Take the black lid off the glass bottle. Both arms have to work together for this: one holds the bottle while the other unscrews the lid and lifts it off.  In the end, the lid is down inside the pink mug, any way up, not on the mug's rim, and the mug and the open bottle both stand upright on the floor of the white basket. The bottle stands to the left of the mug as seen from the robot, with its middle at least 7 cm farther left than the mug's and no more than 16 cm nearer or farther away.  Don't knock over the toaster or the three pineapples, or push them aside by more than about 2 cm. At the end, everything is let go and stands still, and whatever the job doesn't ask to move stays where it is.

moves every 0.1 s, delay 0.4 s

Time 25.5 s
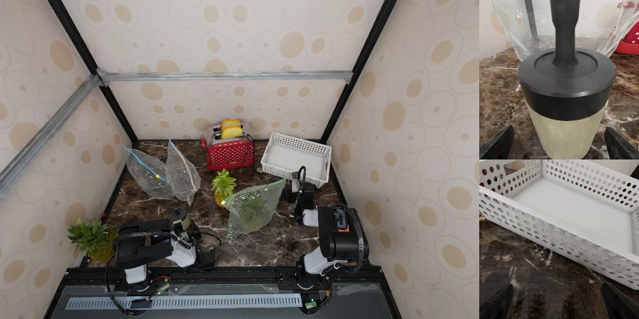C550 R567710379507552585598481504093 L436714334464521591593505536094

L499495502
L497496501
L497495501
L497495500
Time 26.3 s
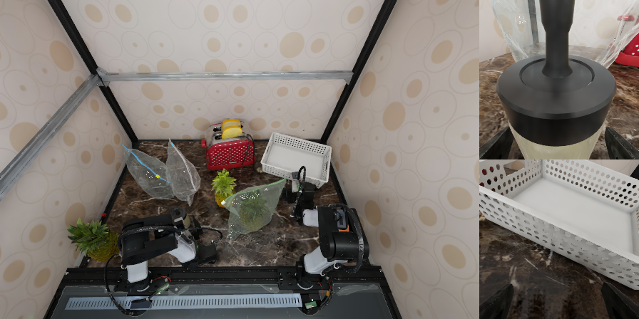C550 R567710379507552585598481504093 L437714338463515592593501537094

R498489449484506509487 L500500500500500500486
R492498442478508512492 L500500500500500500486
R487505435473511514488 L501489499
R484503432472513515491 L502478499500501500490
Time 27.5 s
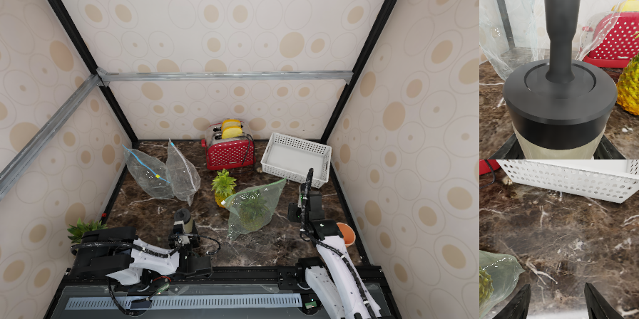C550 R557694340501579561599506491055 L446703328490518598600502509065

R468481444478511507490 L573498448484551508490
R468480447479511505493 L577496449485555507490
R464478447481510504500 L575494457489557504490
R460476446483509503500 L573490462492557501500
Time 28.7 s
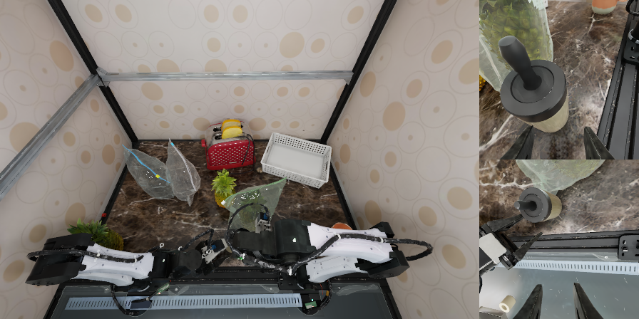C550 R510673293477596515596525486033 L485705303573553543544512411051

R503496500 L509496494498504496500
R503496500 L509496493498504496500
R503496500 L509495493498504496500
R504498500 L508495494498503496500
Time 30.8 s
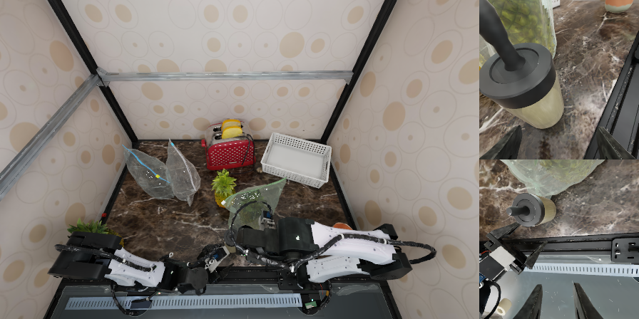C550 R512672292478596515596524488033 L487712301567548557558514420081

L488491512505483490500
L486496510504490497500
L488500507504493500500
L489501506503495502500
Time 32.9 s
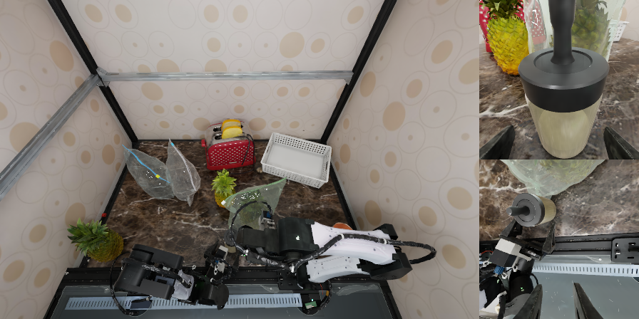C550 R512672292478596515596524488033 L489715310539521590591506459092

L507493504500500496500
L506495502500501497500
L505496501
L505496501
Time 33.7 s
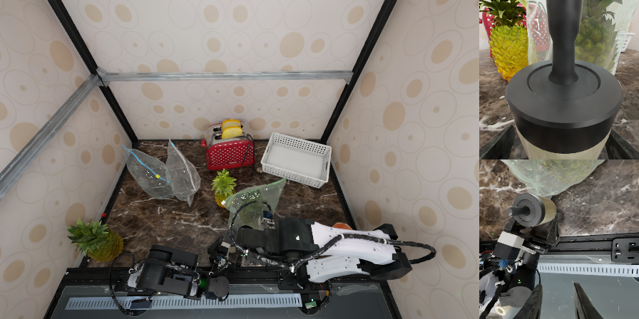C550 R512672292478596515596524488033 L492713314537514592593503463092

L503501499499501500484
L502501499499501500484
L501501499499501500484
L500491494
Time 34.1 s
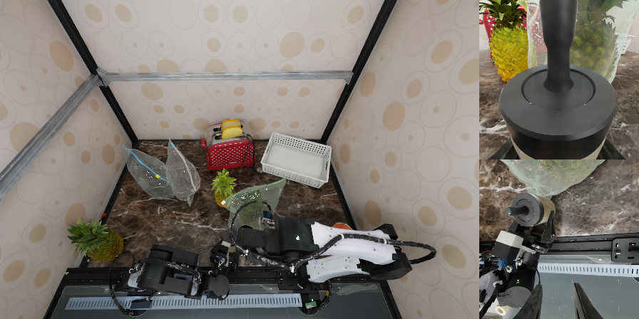C550 R512672292478596515596524488033 L492713315536513592593502463065

L498482488500502500490
L500475472500510502490
L501469457500516502490
R492496493499502501500 L504473456500524506490
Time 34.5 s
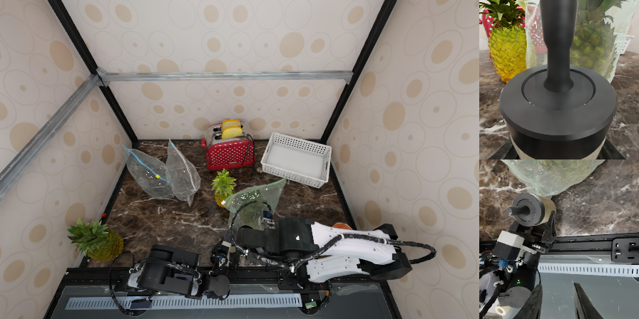C550 R512672292478596515596524488033 L493713315536514592593502463065

R485491487499505502500 L506479462500529509490
R480488484498506503500 L508489482500533514490
R481489485498508502500 L511495495501535517490
R490495492498508501500 L513493484502539515490
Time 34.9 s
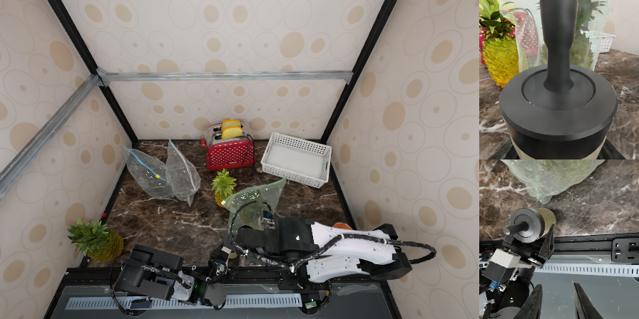C550 R511672292478596515596524488033 L494706306548516587587504451065

R497498497499506500500 L514491466504543512490
R502501501500505499500 L513492462504540509490
R502501501500503498500 L511493472504533506490
R502501501 L508493484503521503490
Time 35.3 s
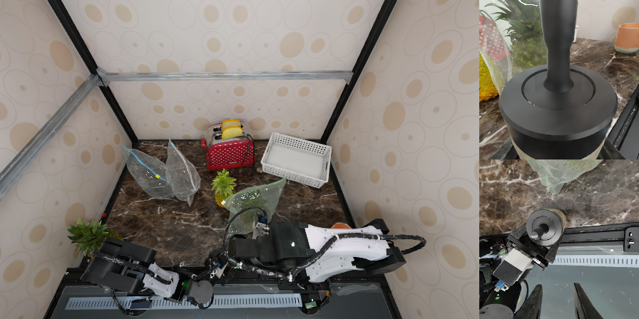C550 R506669287474596514595528486033 L494704301566524571570513430065

R502501501 L505492490502512500490
R502501501 L505489491501507497490
R502501501 L504486495501504494490
L504483498501502493490
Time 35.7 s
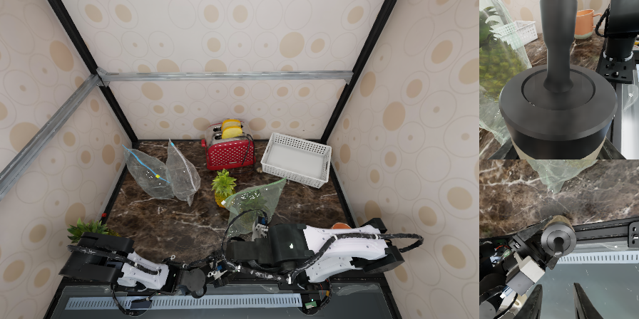C550 R504668286474595514594529481033 L496704295583535542537522410065

L504482499501501492490
L504482500500500492490
L503485500500500493490
L502490500500499495490
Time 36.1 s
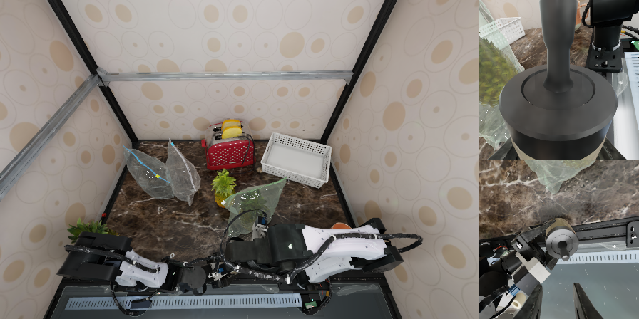C550 R504668286475596514594527481033 L497706293585539536528524407065

L501495501
hold
hold
hold
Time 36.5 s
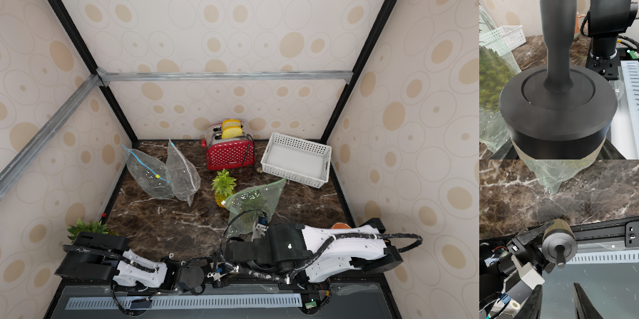C550 R505668286476596514594527481033 L497702292587534535528523407065

L499502501
L499502501
L499502501
L499502501
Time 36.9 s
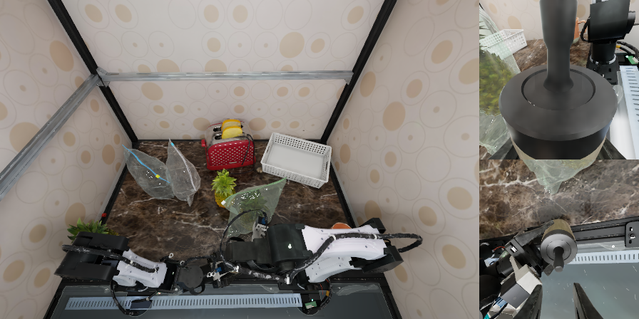C550 R505668286476596514595527481033 L498701292588533535529522407065

L500502500
hold
hold
hold
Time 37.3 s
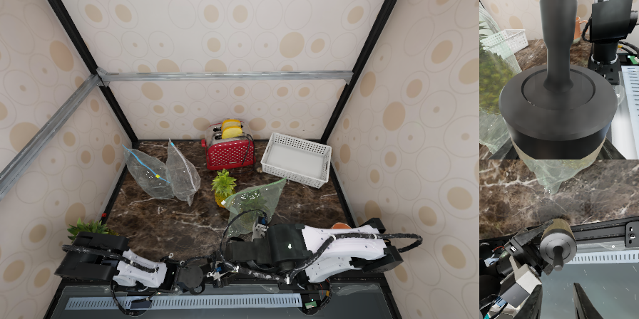C550 R505668286476596514595527481033 L498701293587532536530523407065

hold
hold
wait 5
R496511504
R493523508
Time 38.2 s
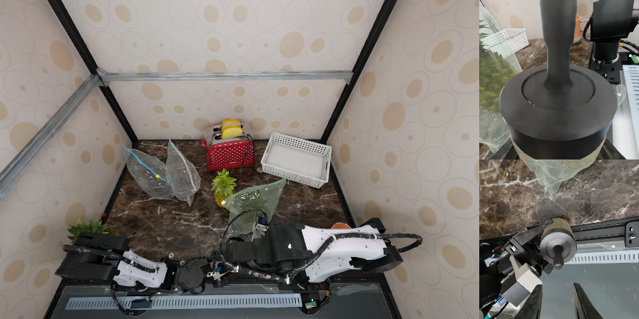C550 R505668286476596514595527481033 L498701293587533537530523407065

R491533510
R489537508
R488527504499497503500
R489519502499497504500
R492510499499497504500
R495506498498498503500
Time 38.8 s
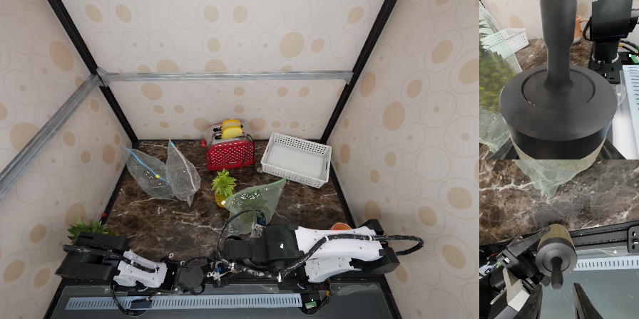C550 R504675289479596516595524479033 L498701293587533537530523407065

R497503498498498502500
R500503498
R501504497
R501504497
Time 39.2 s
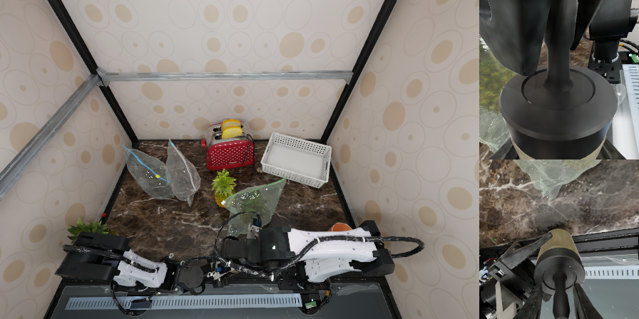C550 R501681290477596516594526480033 L498702293587533537530523407065

R501503497498498500467
R501501498499499500467
R498499499500500502486
R498499499500500501486
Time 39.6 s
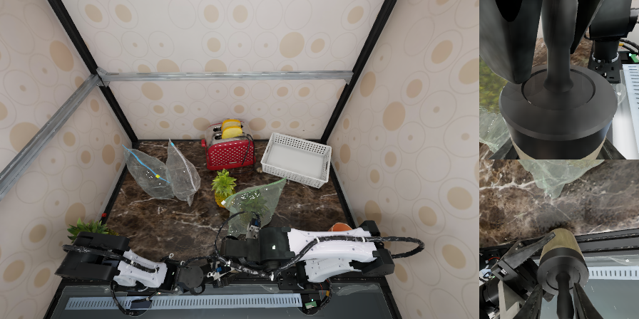C550 R501681290476596516594527480033 L498702293587533537530523407065

R498499499500500501486
R498499499506477497490
R498498499512455494490
R499498499517436491490
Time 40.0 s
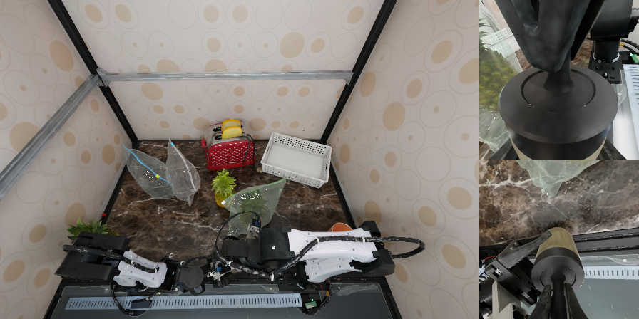C550 R501682290477596515595526481015 L497702293587533537531523408065

R499498499520425489490
R499498499521420488490
R500498500522419487490
R500498499522419487490
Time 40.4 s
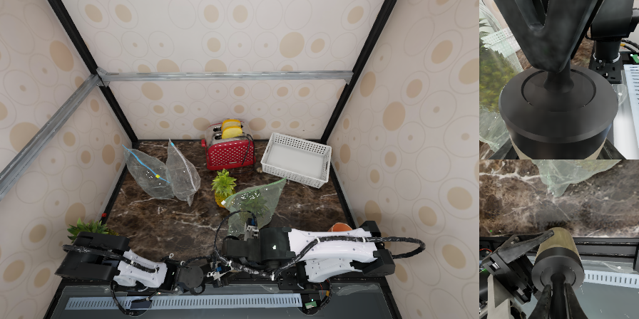C550 R502682290476596515597524502015 L497702293587533537531523408065

R501497499522419487490
R501497499522419487490
R501496500522418487490
R502494499516441491490
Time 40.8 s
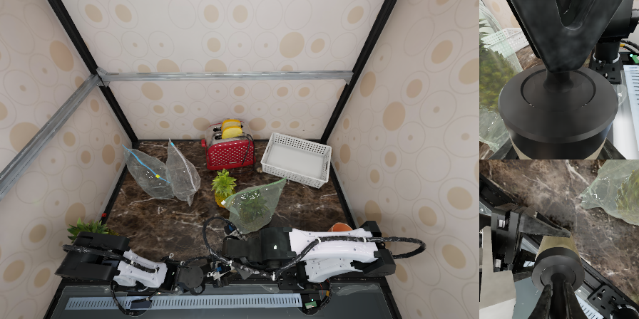C550 R502682290476596515570507571015 L497701293587533537531523408065

R502492499510463494490
R503487499506481497490 L501496500
R504482498503490498490 L501496500
R505480498502495499490 L501497500
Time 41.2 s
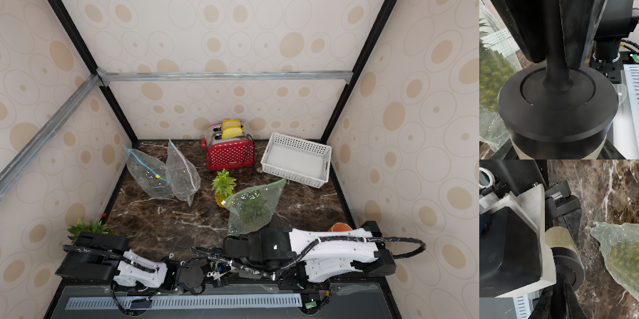C550 R502681291475596515501485599015 L497702293586534537531523408065

R505481499
R504487499
R504492500
R505495500
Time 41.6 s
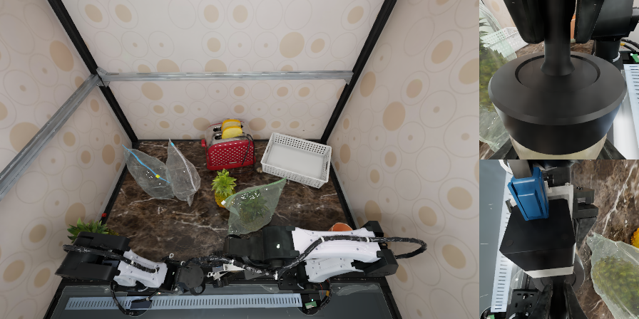C550 R503679290475596514478480595015 L497702293587533537531523408065

R504495500
R503495500
R503495500
R502496500
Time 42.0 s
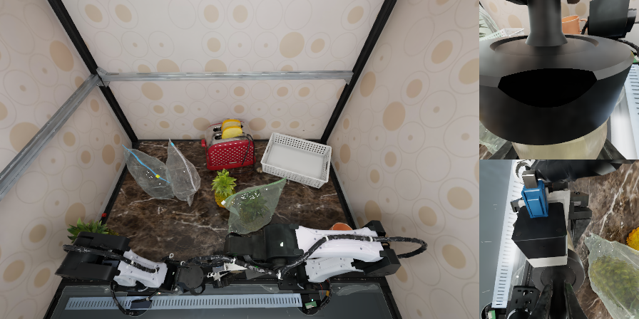C550 R503676290474596514477480595015 L498702292587533536529523407065

R502498500
hold
hold
hold
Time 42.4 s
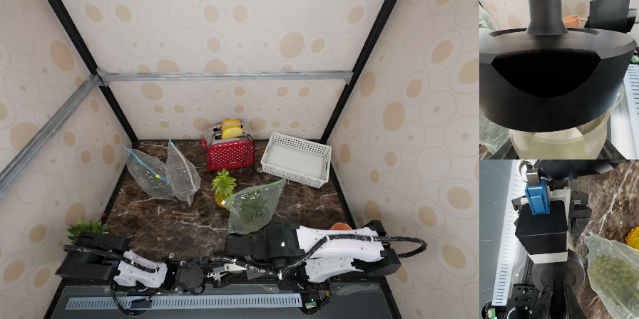C550 R504675290474596515476479595015 L498702292587533536529523407065

hold
R511498505499503501490
R523495511499504502490
R543489523496515506490
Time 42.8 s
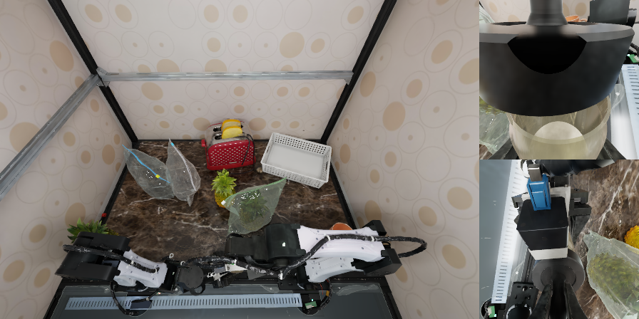C550 R504674290475596515476479595015 L498702292587533536529523407065

R559487532494524509490
R568493531492531507490
R568501523492532505490
R560512515490531499490
R554518511489531496490
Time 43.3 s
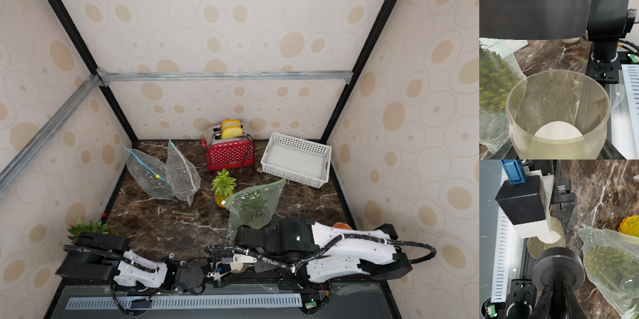C550 R511670296470594518488478597015 L498702293587533536530523407065

R547522510487531493490
R545522510487531493490
R544521510486531493490
R544520511485531493490
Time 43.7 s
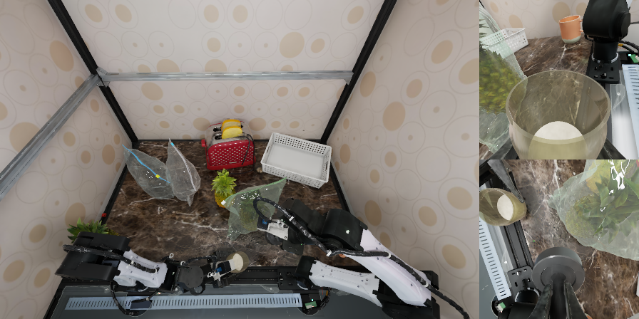C550 R534667307471592528531481593015 L498702293587533536530523407065

R545520510484531494490
R547518509485531495490
R551515506487533497490
R554512503488534498490
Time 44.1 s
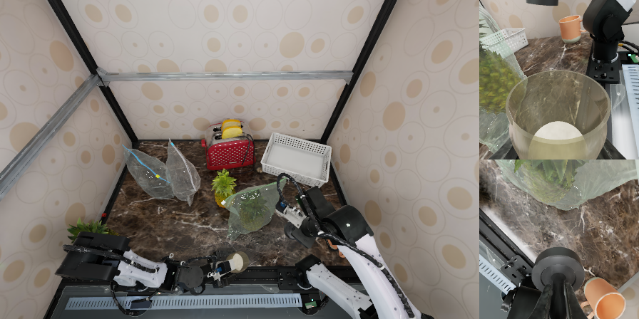C550 R551671312490596527567486573015 L498702293587533536530523407065

R559510501490536500490
R562506502493536501490
R567507504496537503490
R569508506499536505490
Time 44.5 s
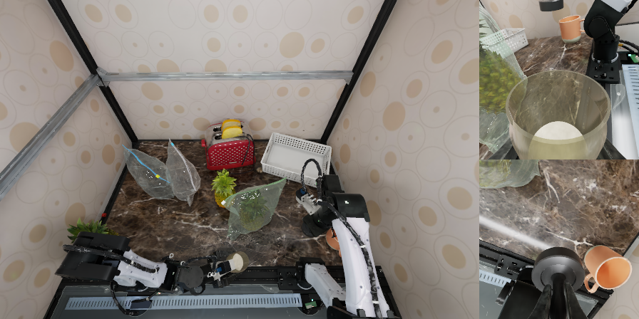C550 R567675316504599513591491541015 L498702293587533536530523407065

R556511507500527506490
R542512509501518505490
R520508509503508504490
R507503506504504503490
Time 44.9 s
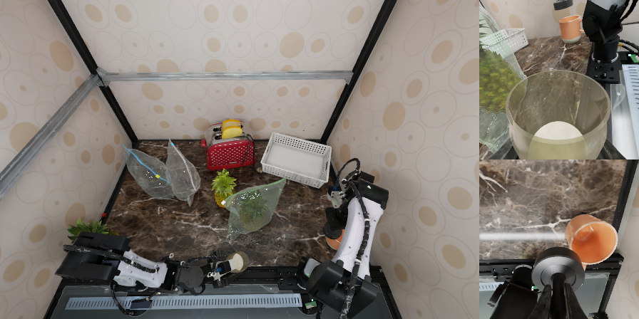C550 R588678315505600500600495496015 L498702293587533536530523407065

R501501504503502502490
R499501503503501502490
R499501502502501503490
R498501502502501503490
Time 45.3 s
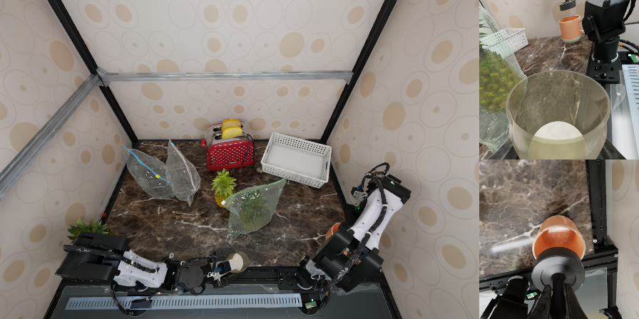C550 R602681317502600497597497476015 L498701293587533536530523407065

R498501501502501502490
R499501501
hold
hold
